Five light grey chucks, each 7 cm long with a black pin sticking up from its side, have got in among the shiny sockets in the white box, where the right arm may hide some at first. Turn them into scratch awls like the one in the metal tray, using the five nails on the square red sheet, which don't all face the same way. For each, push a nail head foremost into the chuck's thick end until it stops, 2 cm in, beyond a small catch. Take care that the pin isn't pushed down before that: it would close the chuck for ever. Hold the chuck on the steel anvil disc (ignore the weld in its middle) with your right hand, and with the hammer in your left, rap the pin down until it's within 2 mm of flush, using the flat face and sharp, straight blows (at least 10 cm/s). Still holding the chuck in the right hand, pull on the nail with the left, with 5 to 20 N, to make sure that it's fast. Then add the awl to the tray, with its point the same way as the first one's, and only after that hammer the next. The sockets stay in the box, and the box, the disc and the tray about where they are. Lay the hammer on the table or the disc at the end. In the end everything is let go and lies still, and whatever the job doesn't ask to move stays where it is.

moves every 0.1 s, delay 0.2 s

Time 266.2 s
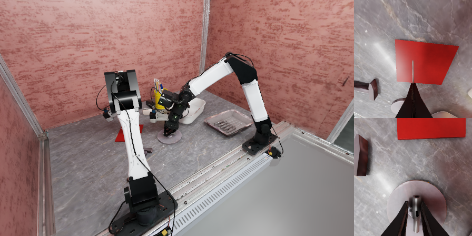C533 R490633418448585500499499600027 L438625418495600506485493599001

R500464507502500550500 L523501498502499500500
R503469505502500544500 L534497499504499500500
R499479505502500533500 L543493498505498500500
R496490505501500523500 L544487500507498500500
R494499505500501513500 L538487504508498501500
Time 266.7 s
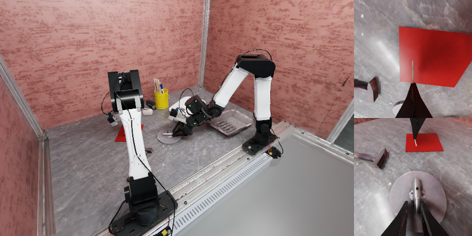C533 R499634418417555500499499600027 L447630414497600501486499599001

R499507504499501506500 L533492504507499500500
R500502504499501504500 L527497507506501500500
R499498504500501504500 L523500507505502500500
R499498504500501503473 L518499508505502501500
R499499504500501502473 L515499507504502501500
